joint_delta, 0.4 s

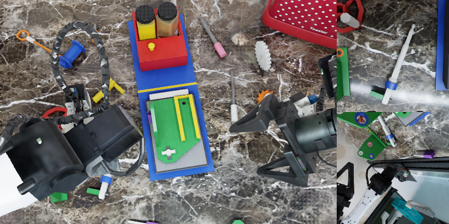R joints 13 68 66 -78 -49 53, 172 -136 233, -5 77 -64, -61 -53 -59, 94. L joints -55 74 69 -73 -19 -62, 184 137 179, 36 4 -93, 15 -99 2, 33. Camera 1 -2 853, 36 1 -93, 0 -100 -1

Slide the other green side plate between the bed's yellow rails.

R500500500500500500501 L525237249525422526501
